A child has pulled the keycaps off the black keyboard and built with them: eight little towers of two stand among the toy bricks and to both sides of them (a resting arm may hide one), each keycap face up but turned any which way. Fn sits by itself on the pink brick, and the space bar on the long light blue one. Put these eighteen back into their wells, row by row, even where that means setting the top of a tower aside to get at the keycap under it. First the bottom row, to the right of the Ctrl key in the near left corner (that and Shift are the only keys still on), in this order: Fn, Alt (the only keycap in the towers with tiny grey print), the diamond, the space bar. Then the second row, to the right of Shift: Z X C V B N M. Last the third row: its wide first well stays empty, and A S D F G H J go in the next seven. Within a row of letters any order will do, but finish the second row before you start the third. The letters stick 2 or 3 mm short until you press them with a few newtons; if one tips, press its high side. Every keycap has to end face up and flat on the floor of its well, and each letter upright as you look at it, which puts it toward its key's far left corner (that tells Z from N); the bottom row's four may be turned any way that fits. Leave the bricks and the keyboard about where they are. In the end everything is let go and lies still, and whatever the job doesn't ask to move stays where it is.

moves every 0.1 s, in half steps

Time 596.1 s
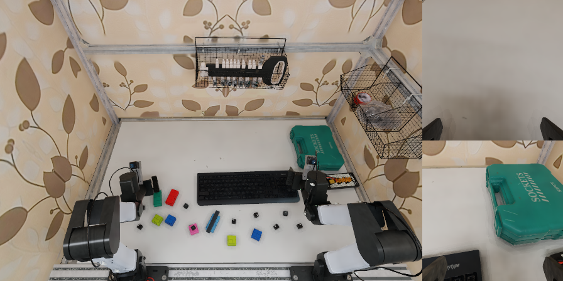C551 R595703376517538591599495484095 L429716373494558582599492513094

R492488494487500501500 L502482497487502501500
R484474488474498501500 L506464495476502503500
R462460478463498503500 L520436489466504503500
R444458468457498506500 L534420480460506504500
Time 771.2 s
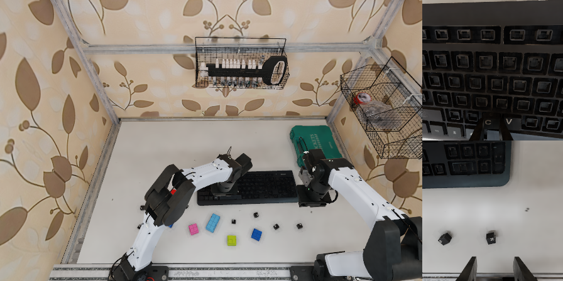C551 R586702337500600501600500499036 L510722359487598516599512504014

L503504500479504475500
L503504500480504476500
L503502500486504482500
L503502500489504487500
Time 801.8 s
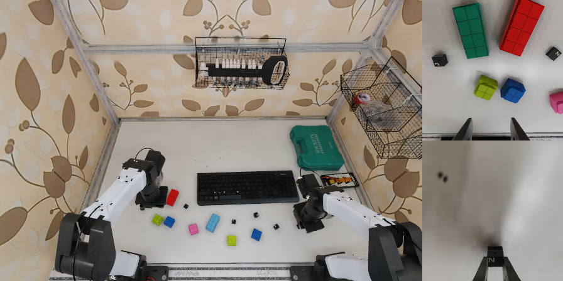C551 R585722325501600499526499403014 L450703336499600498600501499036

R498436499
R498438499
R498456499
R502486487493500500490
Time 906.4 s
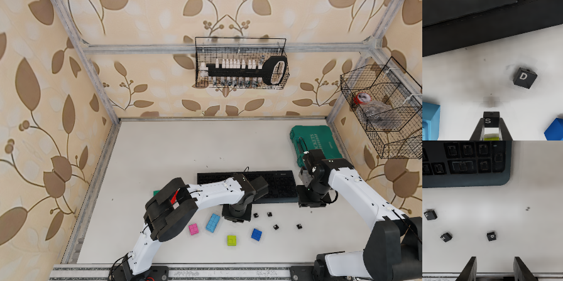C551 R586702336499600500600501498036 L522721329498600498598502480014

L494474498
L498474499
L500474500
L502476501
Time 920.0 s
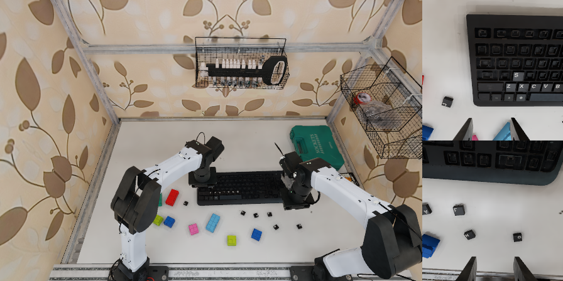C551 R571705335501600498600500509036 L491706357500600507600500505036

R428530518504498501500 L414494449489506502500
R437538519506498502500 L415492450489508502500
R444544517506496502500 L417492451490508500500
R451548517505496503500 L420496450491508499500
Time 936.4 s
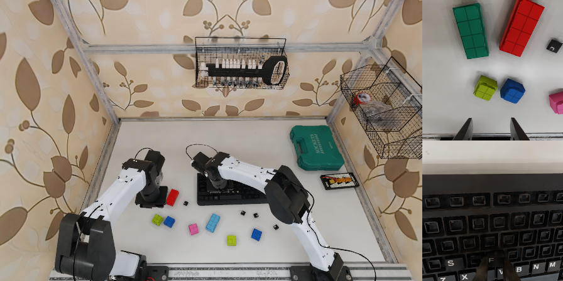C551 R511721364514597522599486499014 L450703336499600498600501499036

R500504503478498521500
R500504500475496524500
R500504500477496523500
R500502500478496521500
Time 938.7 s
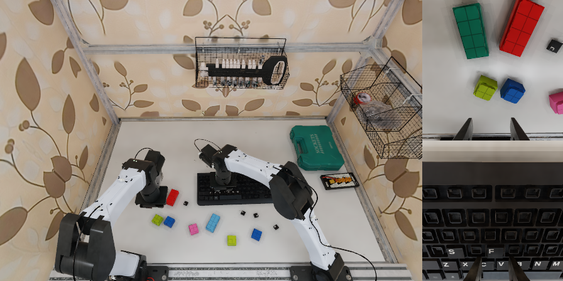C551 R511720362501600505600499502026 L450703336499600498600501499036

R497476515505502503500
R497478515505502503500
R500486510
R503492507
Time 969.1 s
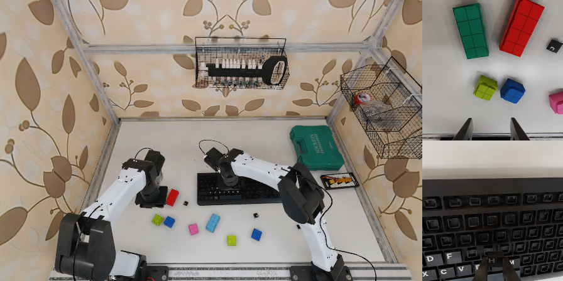C551 R522717365514597521599486499014 L450703336499600498600501499036

R498504503
hold
hold
hold
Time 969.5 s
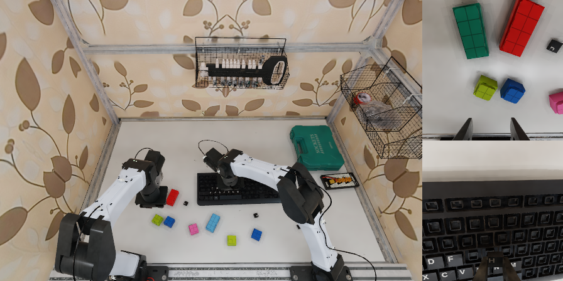C551 R522718365514596523599486499014 L450703336499600498600501499036

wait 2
R498506499498500499505
R498512499
R498512499
R498506499
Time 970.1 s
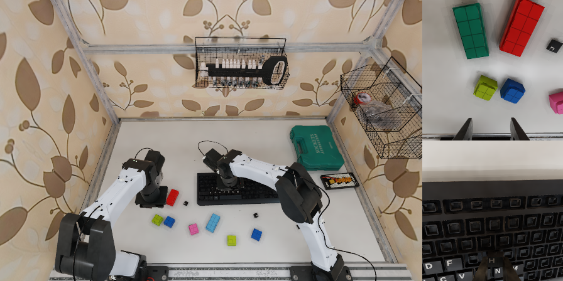C551 R522719365515596522599485499014 L450703336499600498600501499036

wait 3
R498502496
R495504494
R493504493
R494504491
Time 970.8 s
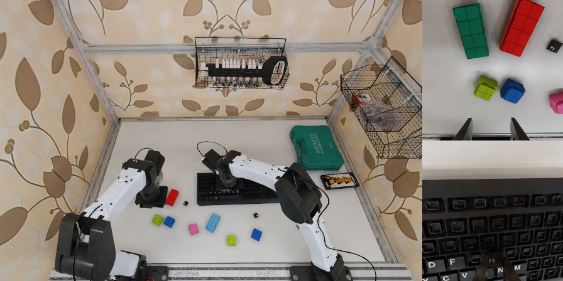C551 R521719365514596522599485499014 L450703336499600498600501499036

R497504493
R501504496
R501504496
R501504496
R501504496
R501504496
R501504496
R501504496
R501504496
R501504496
R500502497
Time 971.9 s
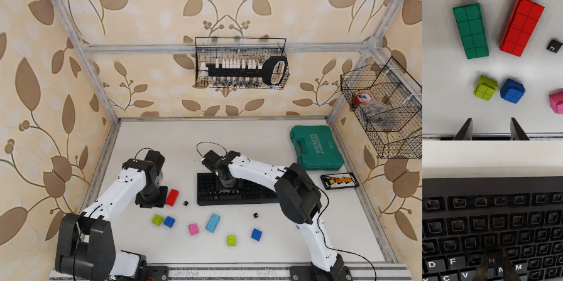C551 R521720365515596523599485499014 L450703336499600498600501499036

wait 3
R498502499
R498504499
R500506500497498505500
R500508500491498509500
R500508500485498514500
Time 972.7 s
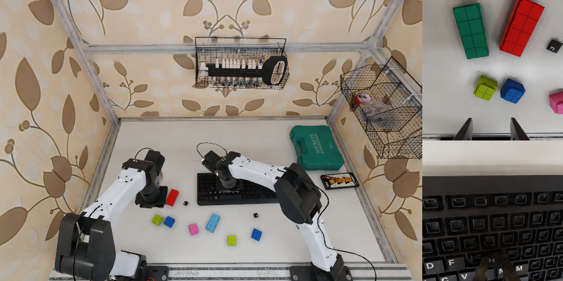C551 R521720364514597522599486499014 L450703336499600498600501499036

R502506501482498519500
R500504500478498521500
R500504500477496523500
R500504500478496521500
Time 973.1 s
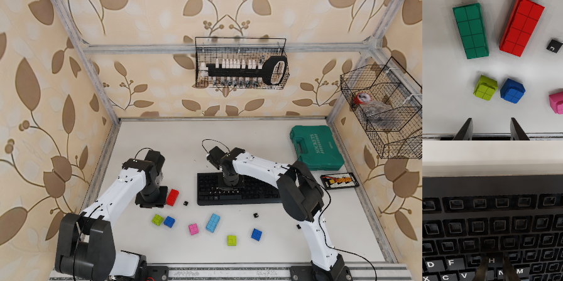C551 R521721365506599513600494500014 L450703336499600498600501499036

R500502500481496521500
R498502499485496514500
R498502499491496509500
R500502500495496504500
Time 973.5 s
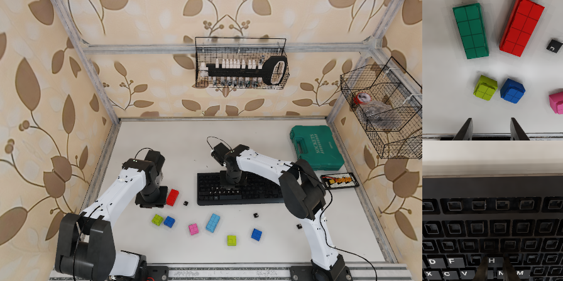C551 R521721365500600507600500500014 L450703336499600498600501499036

hold
hold
hold
hold
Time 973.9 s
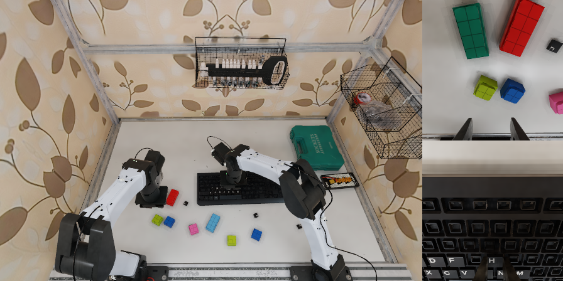C551 R521721365499600506600501502014 L450703336499600498600501499036

hold
hold
hold
hold
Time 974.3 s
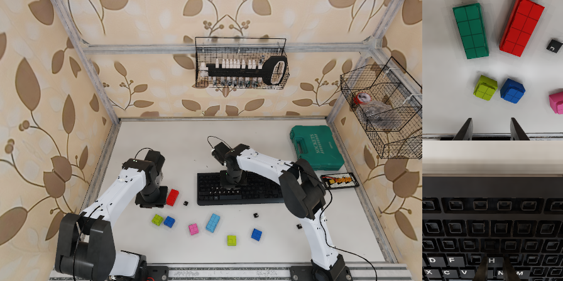C551 R521721365498600506600501502014 L450703336499600498600501499036

R502498501500500500514
R500496500500500500512
R500496500500500500508
R504496501
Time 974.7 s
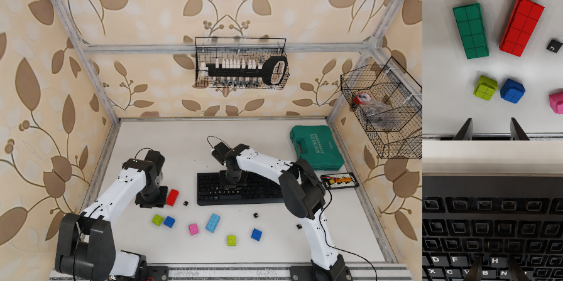C551 R520721365497600505600503502026 L450703336499600498600501499036

R504482501
R503468500
R503468500
R502472501
R504480501
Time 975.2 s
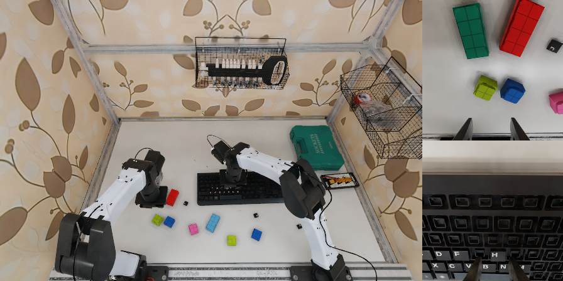C551 R520720364498600504600502502026 L450703336499600498600501499036

R503482502
R500482503
R499482504
R499482504
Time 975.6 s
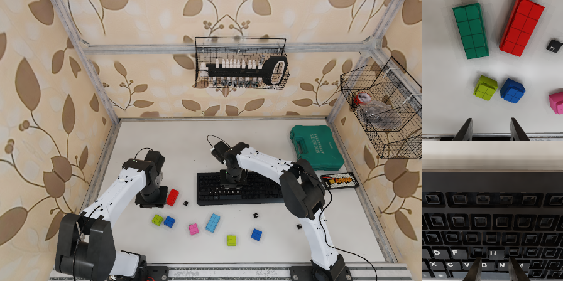C551 R521719364498600504600502502026 L450703336499600498600501499036

R499482504
R499484504
R501486506
R501486506
R499488504
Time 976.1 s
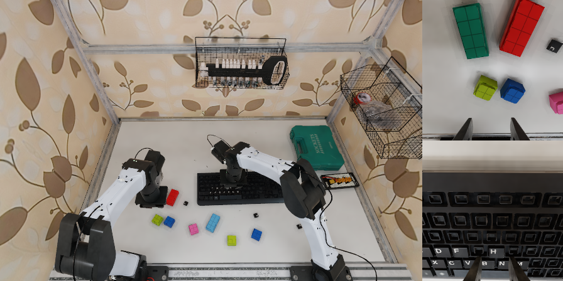C551 R521718364498600504600502502026 L450703336499600498600501499036

R499490502
R499494502
hold
hold
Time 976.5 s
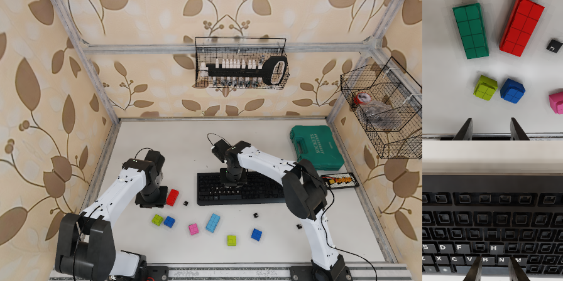C551 R521717365498600506600502502026 L450703336499600498600501499036

hold
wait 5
R515482493498502499510 L509498504500488500500
R528462488498502499510 L519496508500474500500
R551450477498502499506 L526496516500464500500
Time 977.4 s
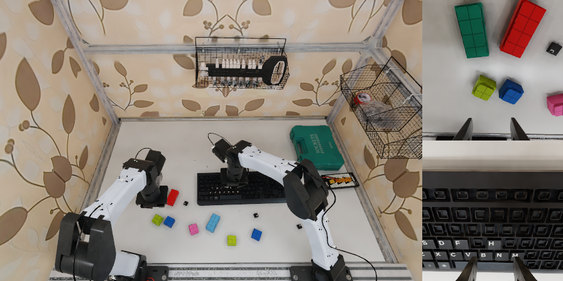C551 R522714364498600506600502502035 L451703336499600498600501505036

R569448468 L534496522500460500500
R583460459 L535498523500458500500
R586478455493498495500 L537502521502458501500
R586490455493496495500 L537504521502456501500
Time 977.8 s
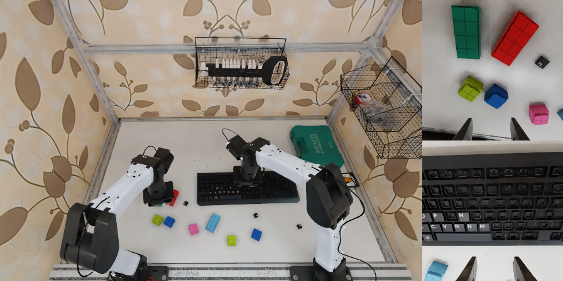C551 R533706360497600506600503499035 L455703338499600497598501520036

R583494456492496497500 L537504524503456500500
R583494456494496498500 L536506525503456500500
R582494457494496498500 L536506528503456500500
R578496455494496498500 L537508527503456500500
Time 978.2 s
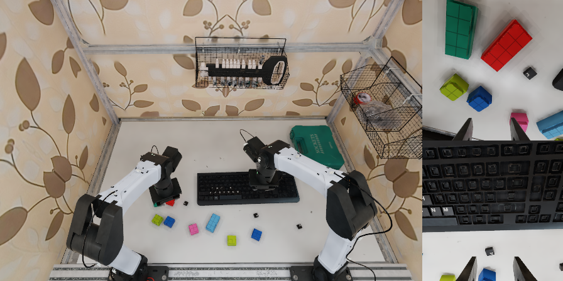C551 R548703354499600505600501498035 L461705341499600497591502541036

R578500455493494500500 L536510525503456500500
R580502454493494500500 L537512524503456500500
R580502454493494500500 L535512523503456500500
R578504452493494500500 L535516523503456500500
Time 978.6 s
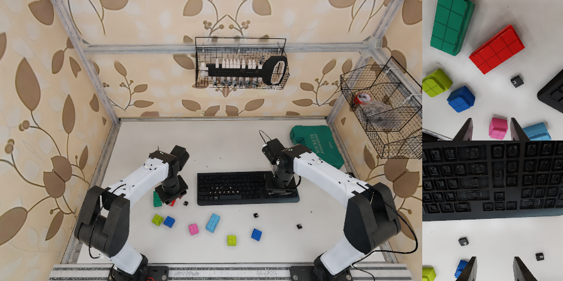C551 R562701349499600505600501497035 L466707344499600497582503558036

R578506450493494500500 L534518524503456500500
R578508450490494500500 L533520523503456500500
R575510450490492500500 L531524522503456500500
R564510455490492500500 L529524518504460498500
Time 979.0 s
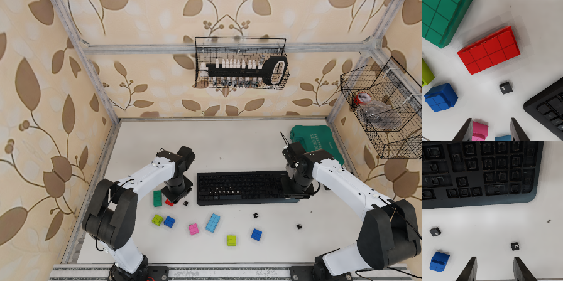C551 R575700343500600504600500495035 L470710346499600497569503573036

R553514457492490501500 L526524519503464500500
R540512465492490501500 L521520515503468500500
R530514468492492501500 L519522511501468498500
R522516472492492501500 L516520509503470500500
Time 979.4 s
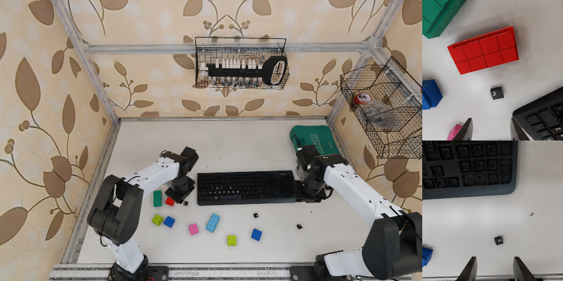C551 R583700340501600504600499496035 L473713348500600498557502582036

R520518472492494501500 L514522508500472500500
R517518476492494501500 L510524503500476500500
R515516479493494503500 L507524500497478500500
R508514481493494503500 L507524497497476500500
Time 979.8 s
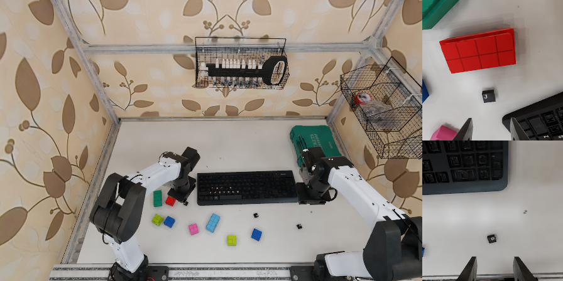C551 R586700338501600503600499497035 L474715350500600500547500588036

R502514484493496503500 L505528493496472502500
R498514486493496503500 L504530491496472502500
R496514485493496503500 L503524490496480502500
R496514485493496503500 L501518491496488502500
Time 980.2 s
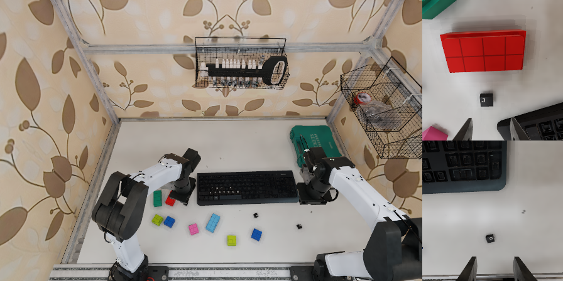C551 R587701338501600503600499498035 L475717350501600500537500593036

R496514485493498503500 L501514491496494502500
R495510489495498504500 L500514490496496502500
R496506495 L499514487495498504500
R497504498 L499514487495498504500
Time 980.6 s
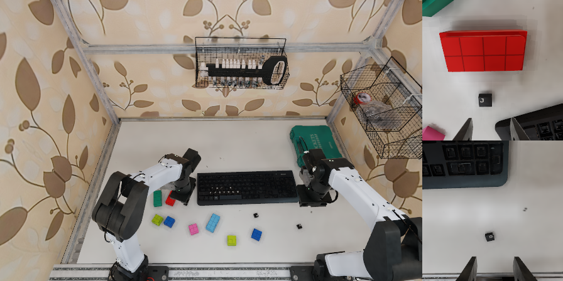C551 R587702337501600501600499499035 L475718350501600500535500594036

L498512489
L497508493
L497502498
hold
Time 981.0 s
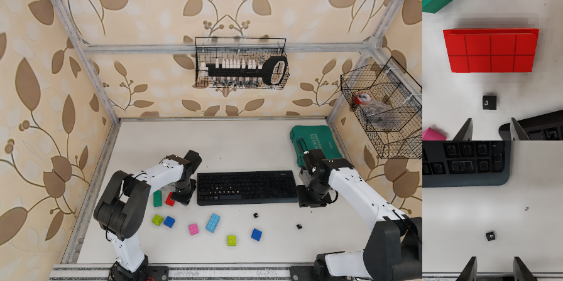C551 R586702336500600500600500499035 L475719349500600498534502594036

hold
L497508498
L497514498
L496520499500502500500
L496518502
L498518506
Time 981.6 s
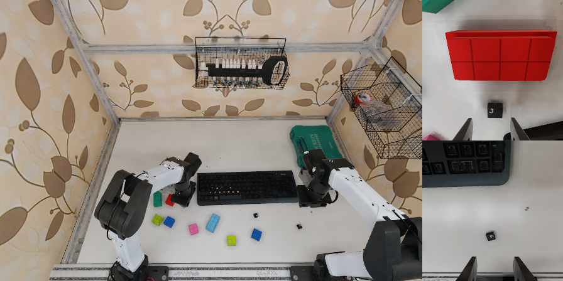C551 R586702336500600500600500499035 L474722347499600497534503594036

L500516507
L500516507
L500510507
L500504507
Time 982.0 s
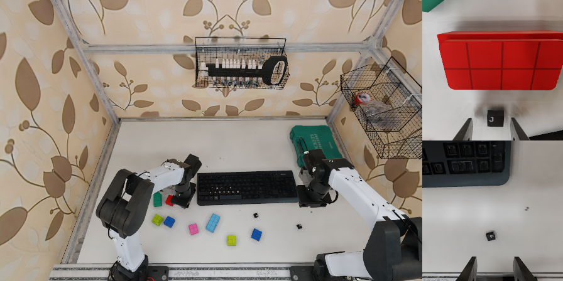C551 R586702336500600500600500499035 L474724347499600497534503594036

L500500507
L498500506
L498500506
L499500504
